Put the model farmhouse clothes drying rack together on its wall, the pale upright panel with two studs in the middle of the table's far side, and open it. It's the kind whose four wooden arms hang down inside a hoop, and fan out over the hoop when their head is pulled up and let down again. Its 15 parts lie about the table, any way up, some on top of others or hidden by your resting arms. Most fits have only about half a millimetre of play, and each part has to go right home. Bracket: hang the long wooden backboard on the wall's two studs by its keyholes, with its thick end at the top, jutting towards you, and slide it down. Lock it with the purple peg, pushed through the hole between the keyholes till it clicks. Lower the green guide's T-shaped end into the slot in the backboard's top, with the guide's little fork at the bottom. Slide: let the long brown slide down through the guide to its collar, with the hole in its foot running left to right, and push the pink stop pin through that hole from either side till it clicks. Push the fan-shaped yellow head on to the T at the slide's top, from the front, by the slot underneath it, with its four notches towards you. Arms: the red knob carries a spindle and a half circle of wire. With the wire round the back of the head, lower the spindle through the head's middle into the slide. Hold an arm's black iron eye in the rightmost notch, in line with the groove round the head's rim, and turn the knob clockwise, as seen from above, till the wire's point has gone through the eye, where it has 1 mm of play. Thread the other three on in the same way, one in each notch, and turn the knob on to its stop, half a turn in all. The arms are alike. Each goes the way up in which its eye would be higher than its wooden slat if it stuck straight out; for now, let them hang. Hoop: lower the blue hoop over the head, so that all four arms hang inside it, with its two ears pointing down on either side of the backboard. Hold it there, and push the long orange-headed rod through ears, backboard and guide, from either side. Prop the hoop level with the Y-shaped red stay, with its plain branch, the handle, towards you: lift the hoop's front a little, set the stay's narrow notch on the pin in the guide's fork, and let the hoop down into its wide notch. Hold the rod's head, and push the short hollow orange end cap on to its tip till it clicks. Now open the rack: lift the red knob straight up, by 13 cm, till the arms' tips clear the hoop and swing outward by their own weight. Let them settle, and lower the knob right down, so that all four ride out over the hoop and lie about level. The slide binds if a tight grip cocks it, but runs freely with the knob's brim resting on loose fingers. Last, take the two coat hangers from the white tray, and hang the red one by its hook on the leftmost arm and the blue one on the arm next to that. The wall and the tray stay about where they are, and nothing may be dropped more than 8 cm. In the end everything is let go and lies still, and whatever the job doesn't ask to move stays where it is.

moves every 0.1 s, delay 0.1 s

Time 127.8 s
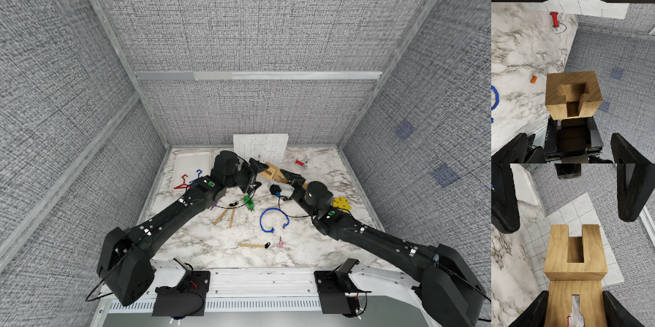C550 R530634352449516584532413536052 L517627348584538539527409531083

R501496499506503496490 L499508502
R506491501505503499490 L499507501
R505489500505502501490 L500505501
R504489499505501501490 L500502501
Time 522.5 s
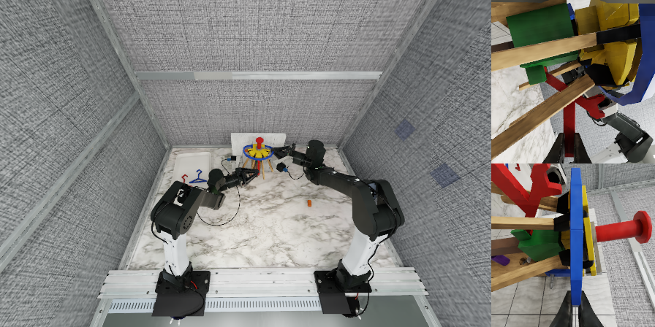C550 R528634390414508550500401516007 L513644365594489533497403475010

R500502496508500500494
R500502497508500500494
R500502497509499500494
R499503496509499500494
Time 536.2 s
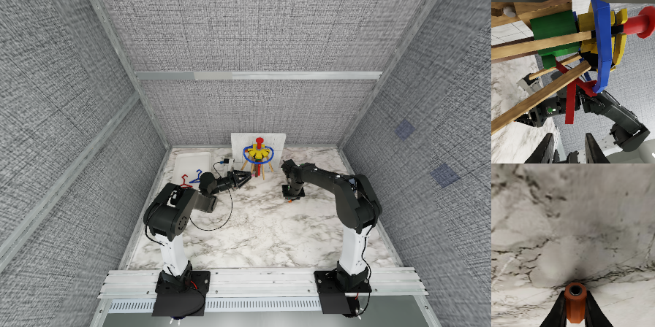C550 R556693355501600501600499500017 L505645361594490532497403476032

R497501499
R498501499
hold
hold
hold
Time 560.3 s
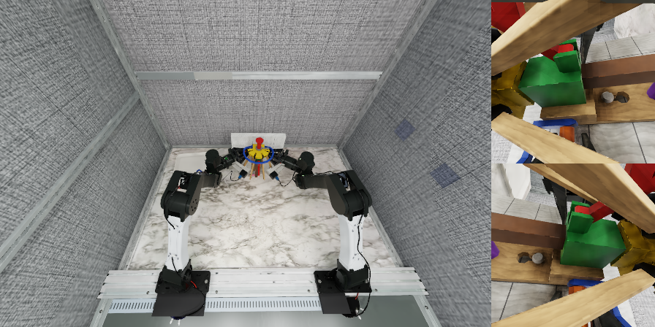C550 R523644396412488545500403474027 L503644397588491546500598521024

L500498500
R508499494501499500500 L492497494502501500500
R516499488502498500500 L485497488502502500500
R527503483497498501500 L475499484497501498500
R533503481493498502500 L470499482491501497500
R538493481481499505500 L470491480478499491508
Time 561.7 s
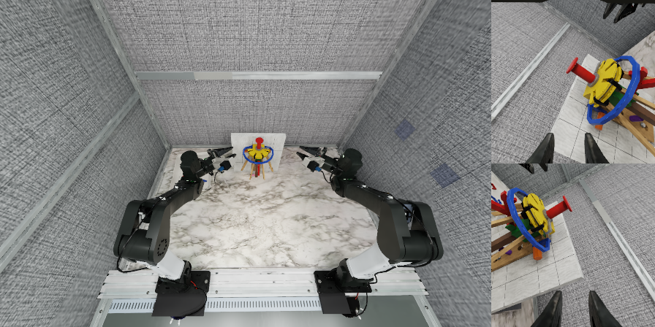C550 R555622376419497558531413538027 L486621376581494559539581456031

R507529466437511528500 L509489505449485461500
R499527469441518527500 L519493509453487464500
R491529471444523526500 L525492511456488466500
R474527469451522522500 L536492512465493474500
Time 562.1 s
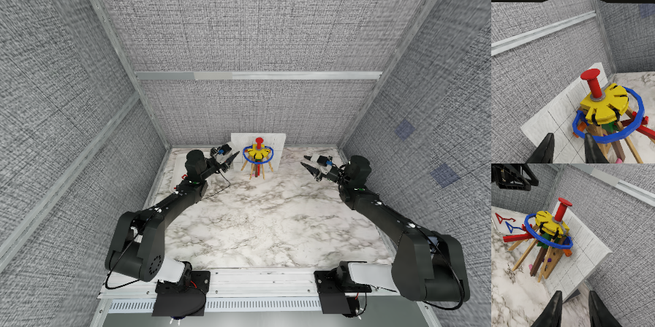C550 R555626364427512567558461571027 L492619377571501571567529432031

R464525467458520519500 L546496512472498481500
R468521472470515513500 L542507512480501489500
R477518479479511508500 L535517511485502494500
R493515491486509503500 L519512507491501497500
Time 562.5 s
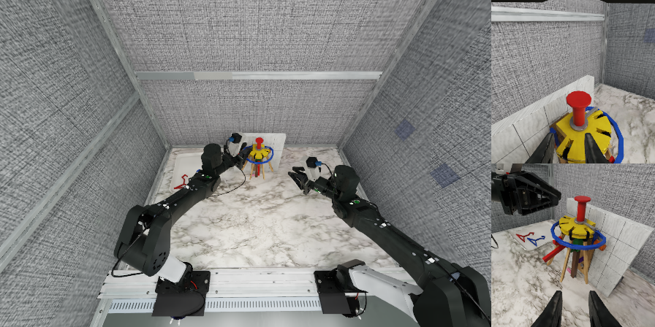C550 R542628354430521568568491573027 L504619379571506570569506428031

R501512498491506501500 L510500505496500498500
R503509500495504500500 L506489503
R501506499497502500500 L506486502
R500504498 L506487501
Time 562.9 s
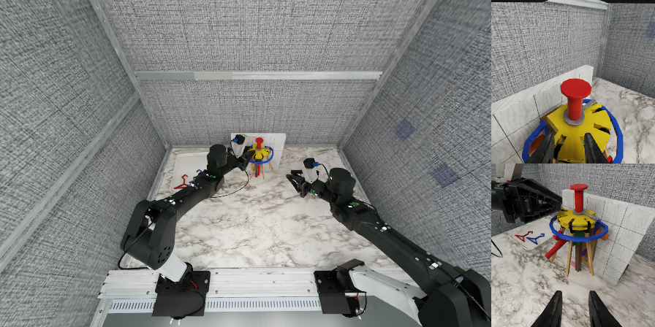C550 R542630353434526571573499568027 L506624380571511569570500428031

R499504498 L506488501
R498503497 L505490501
R498502498 L503495500
R499502498
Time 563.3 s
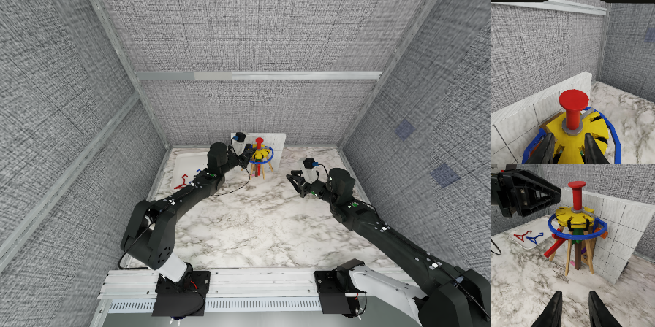C550 R542631353435527571574500568027 L507620380572508569569500428031

hold
hold
hold
hold
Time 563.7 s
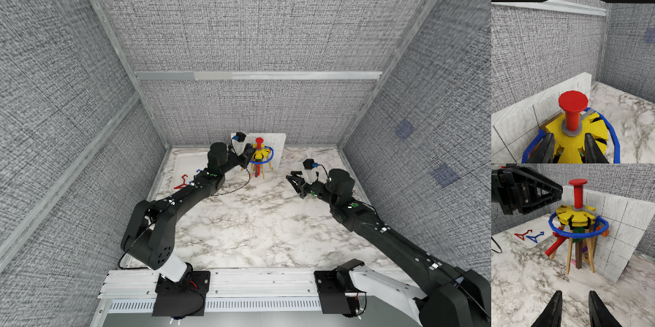C550 R542632352435527571573500568027 L507620380572509569569500428031

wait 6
L506501506
L511502513
L517501518
L518499520
L516496516
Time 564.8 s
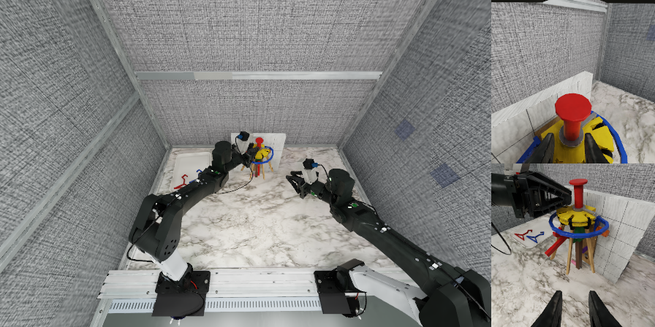C550 R542632352435527571573500568027 L511623384572510569569500428031

L513495514
L508495509
L504496507
L501497504
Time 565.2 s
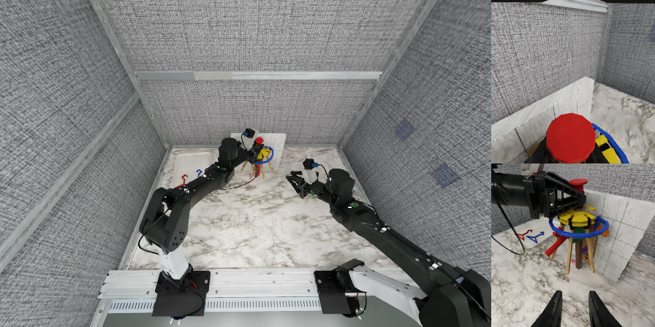C550 R542632352435527571573500568027 L516622388572509569569500428031

L500497503
L500497502
L500497501
L500497501
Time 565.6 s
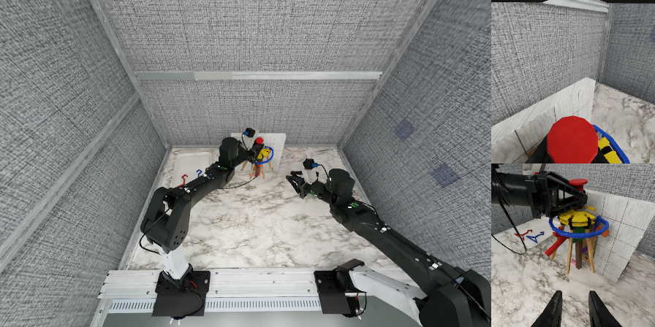C550 R542632352435527571573500568027 L516622389572509569569500428031

hold
hold
L500500500500500500495
L500500500500500500495
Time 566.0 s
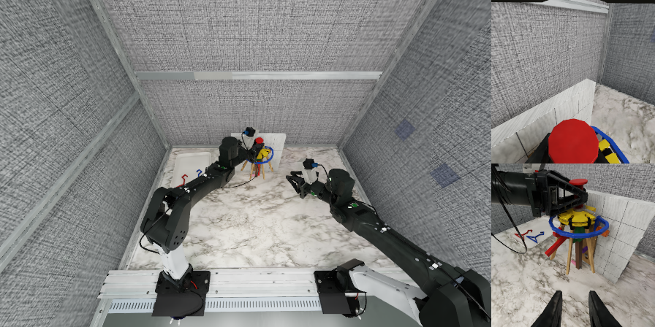C550 R542632352435527571573500568027 L516622389572509569569500428030

L500500500500500500495
L500500500500500500495
L500499500500500500495
L500499500500500500495
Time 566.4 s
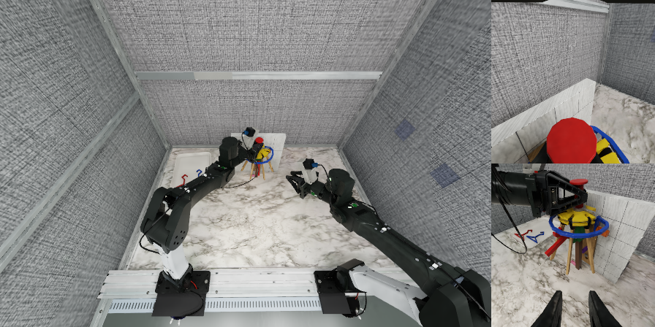C550 R542632352435527571573500568027 L516622389572509569569500428023

L500499500500500499495
L500499500500500499495
L499499500501500500495
L499499500501500500495
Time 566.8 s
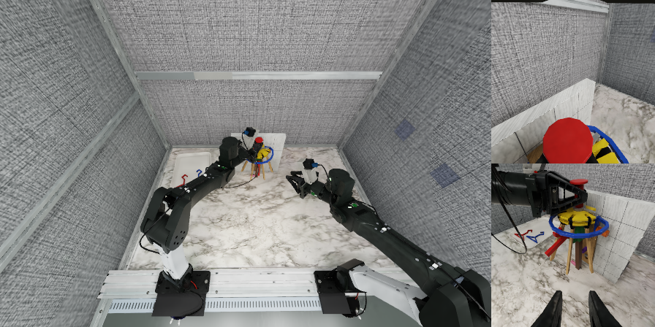C550 R542632352435527571573500568027 L516622389572509569569500428018

L500499500501500500495
L500499500501500500509
L499499500
hold
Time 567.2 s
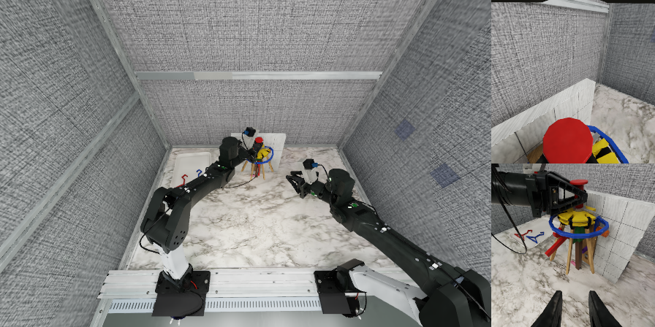C550 R542631352435527571573500568027 L516622389572509569569500428018

hold
L500498500500500500500
L500497500499500500500
L500491500
L501486500
L500479500
L500472499
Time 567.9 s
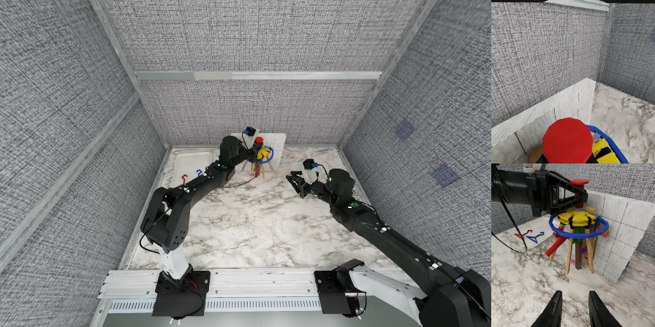C550 R542631352435527571573500568027 L516622389572512569569499428018

L500465498
L500458498503500499500
L500453497504501498500
L499450496505501498500
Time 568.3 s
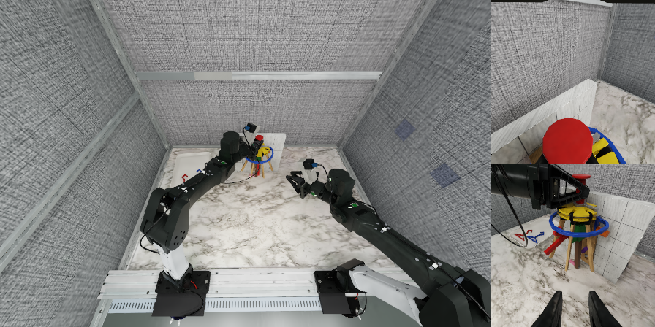C550 R542631352435527571573500568027 L516619390571516569570498429018

L499449495506501497500
L499447494507501496500
L499448494508501496500
L499449494509501495500
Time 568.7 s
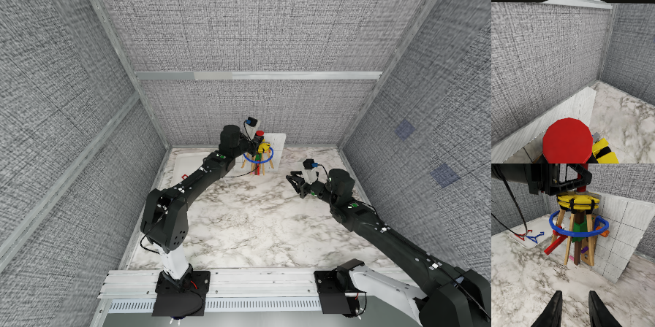C550 R542631352435527571573500568027 L516613390571517569570497429018

L499454494509501495500
L499460494509501495500
L499462494508501495500
L498463494508501495500
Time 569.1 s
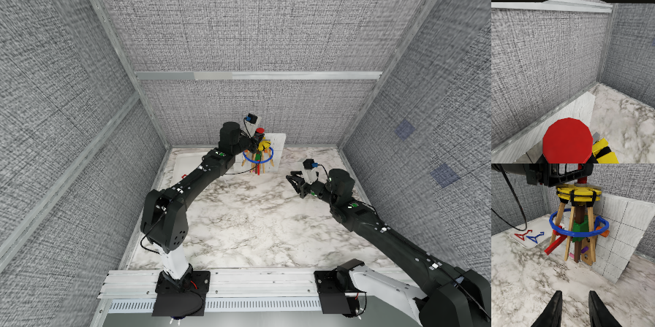C550 R542631352435527571573500568027 L516611390571517569570497429018

L499462494508501495500
L499462494509501495500
L498464494508501496500
L498470494507501496500
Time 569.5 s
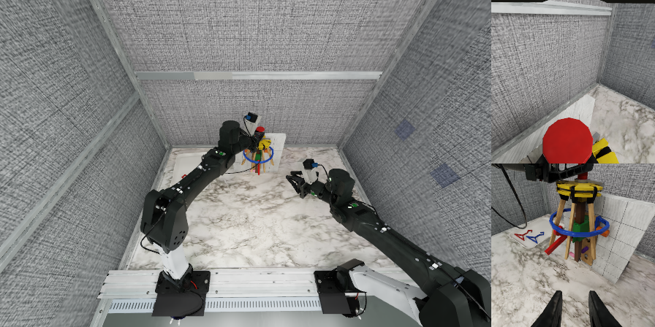C550 R542631352435527571573500568027 L517609391571516569570498429018

L498474494506500497500
L498477494506500497500
L498481495505500497500
L500490498503500498500
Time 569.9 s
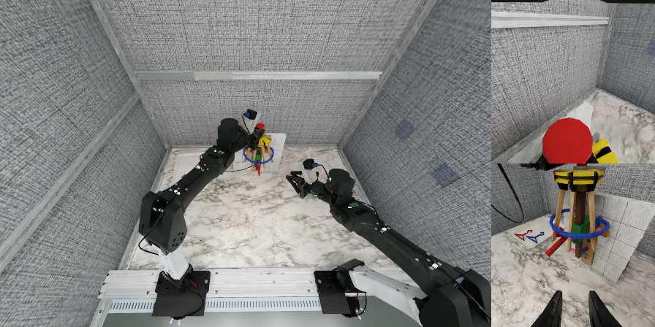C550 R542631352435527571573500568027 L516603389571511569570499428018

L501501500
L502510502
L502511502497500501500
L502511502
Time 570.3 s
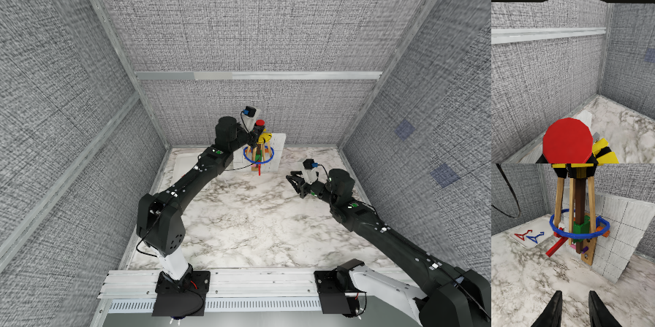C550 R542631352435527571573500568027 L516599389572507570570500428018

L502511502
L502511502
L501510502
L501510502
L501510502
L501508502497500502500
L501506502497500502500
L501501502497500502500
L501496502497500502500
L501491502
L501490502
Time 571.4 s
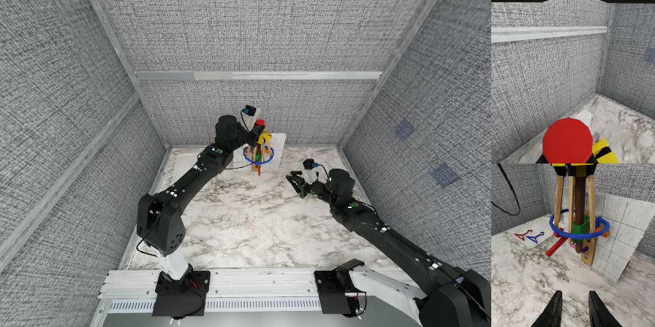C550 R542631352435527571573500568027 L516598389571508569570500428018

L501492502
L501494503
L501495503
L501494503
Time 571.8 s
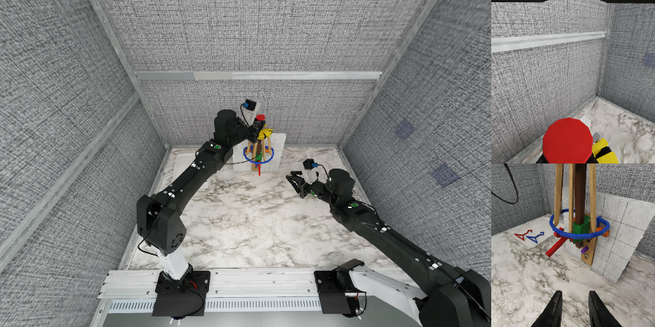C550 R542631352435527571573500568027 L516593389572507570570500428018

L501495502499500501500
L501496502
L501500502
L501501502
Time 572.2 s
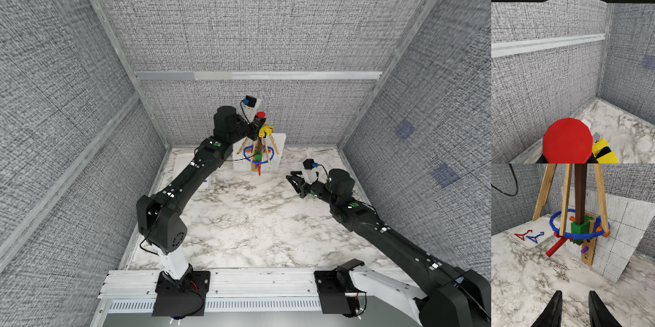C550 R542631352435527571573500568027 L516590389572507570570500428018

L501502502
L501503503
L501503503
L501503503
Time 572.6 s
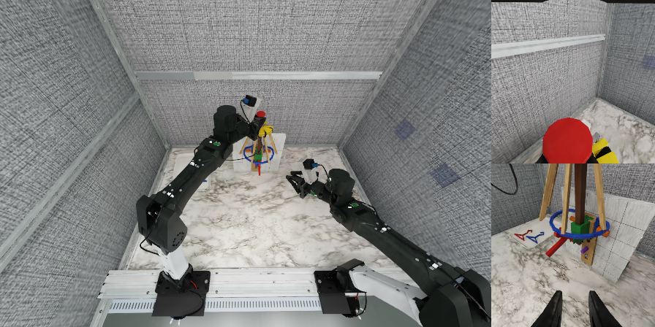C550 R542631352435527571573500568027 L516590389572507570570500428018

L501503502
L501503501
L500503501
L500503501
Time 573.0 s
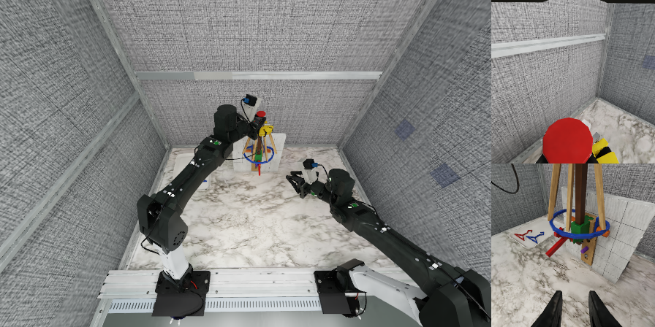C550 R542631352435527571573500568027 L516590389571508569570500428018

L500503501
L500503501
L500503501
L500503500
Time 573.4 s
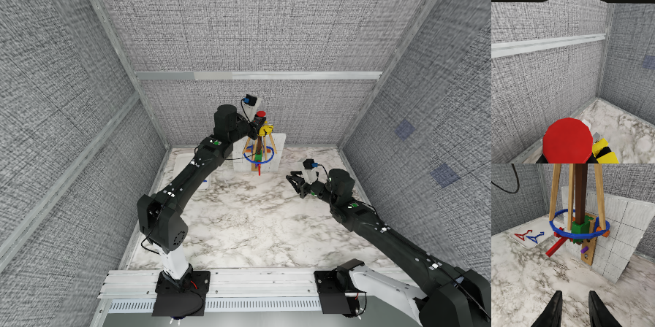C550 R542631352435527571573500568027 L516590389571508569570500428018

L501503500
L500503500
L500502501
L500502501
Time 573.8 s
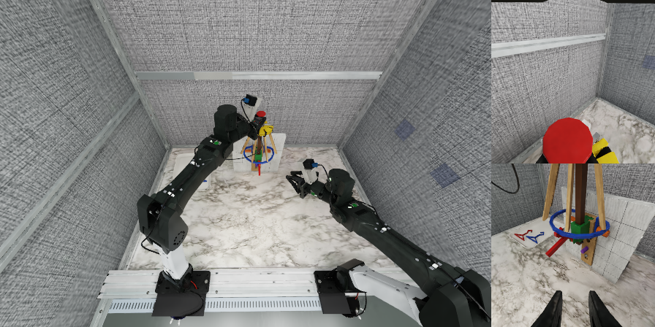C550 R542631352435527571573500568027 L516590389571508569570500428018

L500502500
hold
hold
hold
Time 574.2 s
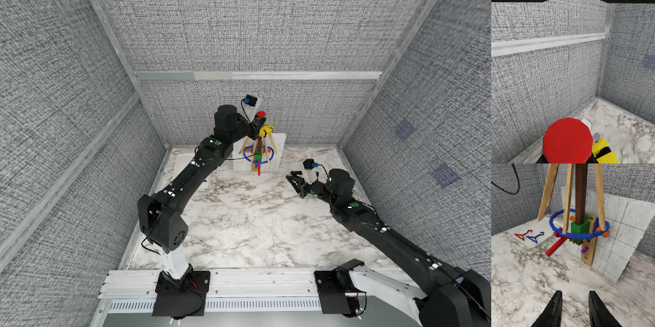C550 R542631352435527571573500568027 L516590389571508569570500428018

hold
hold
hold
hold
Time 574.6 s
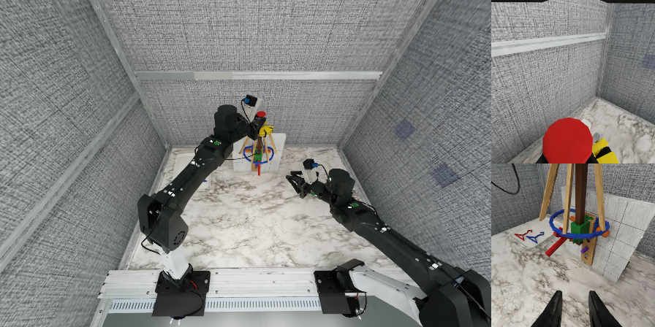C550 R542631352435527571573500568027 L516590389571508569570500428018

hold
hold
hold
hold
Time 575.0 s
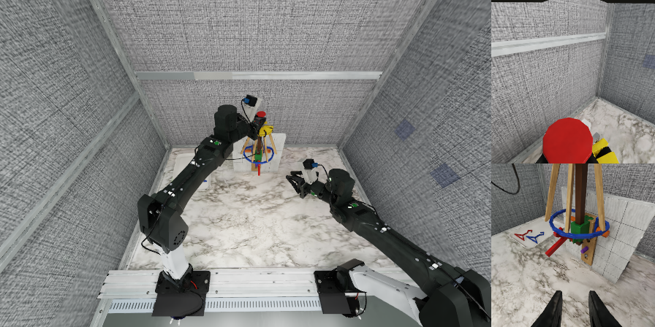C550 R542631352435527571573500568027 L516590389571508569570500428018

hold
hold
hold
hold
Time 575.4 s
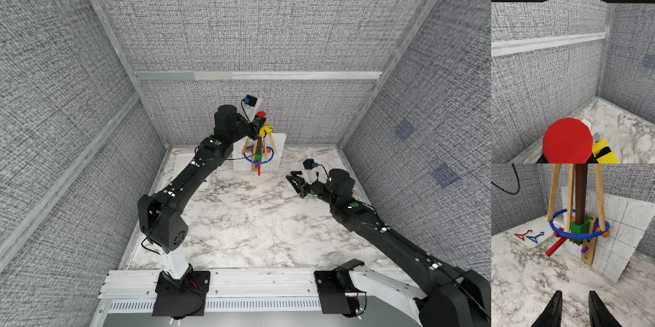C550 R542631352435527571573500568027 L516590389571509569570500428018

hold
hold
hold
hold
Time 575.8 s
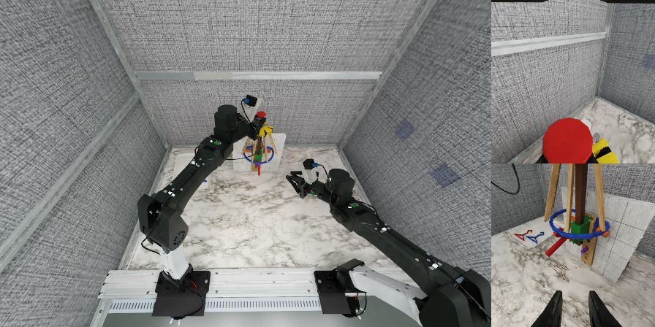C550 R542631352435527571573500568027 L516590389571509569570500428018

hold
hold
L501502500
L501504501502500499500
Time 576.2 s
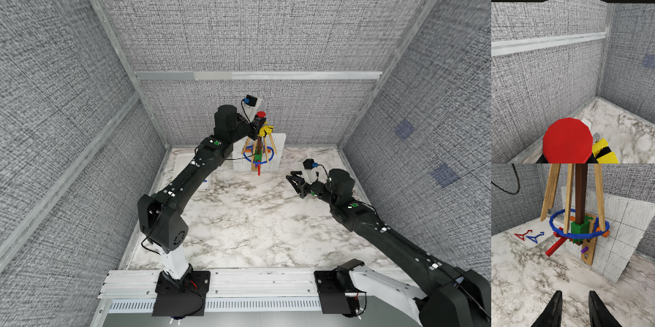C550 R542631352435527571573500568027 L516590389571509569570500428018

L502510501
L502515501
L501514500
L501510499503500498500
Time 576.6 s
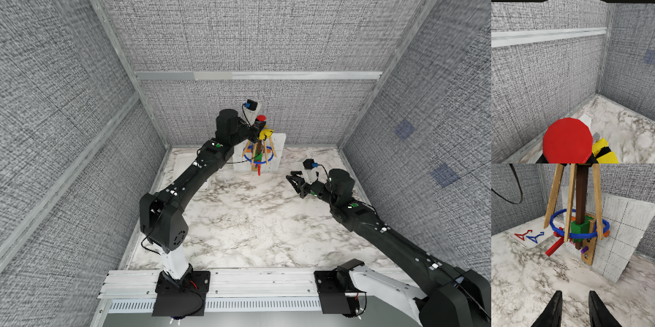C550 R542631352435527571573500568027 L517597390572510569569499428018

L500510499504499498500
L499510498504499498500
L498517498
L499521499
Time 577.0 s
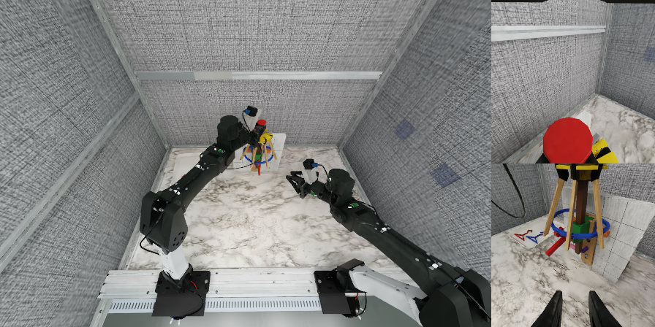C550 R542631352435527571573500568027 L517603390572509569569500428018

L498517499
L498513499503499498500
L499510499504499498500
L499509499505499497500
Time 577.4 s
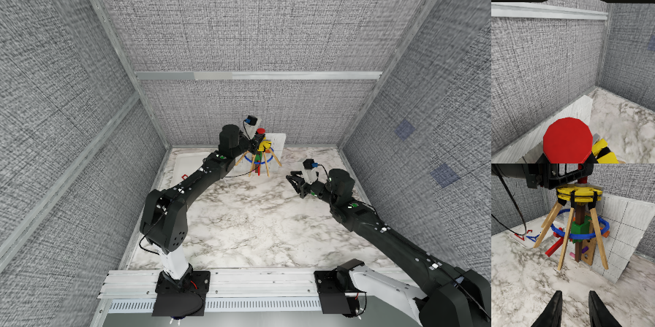C550 R542631352435527571573500568027 L517611390572512568569499428018

L499509500505499497500
L499510500504499498500
L500504501504499498500
L500505501504499498500
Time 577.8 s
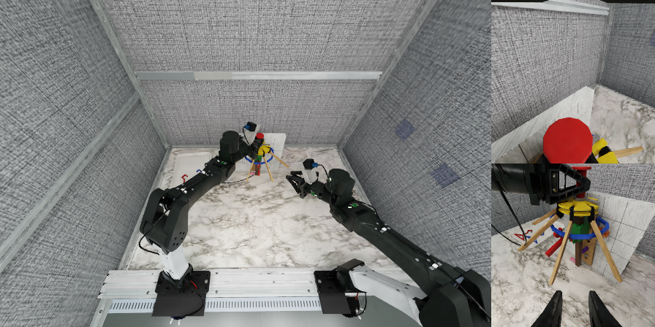C550 R542631352435527571573500568027 L517617389572511569569499428018

L500507502503500498500
L500509502502500498500
L501509502
L501509502
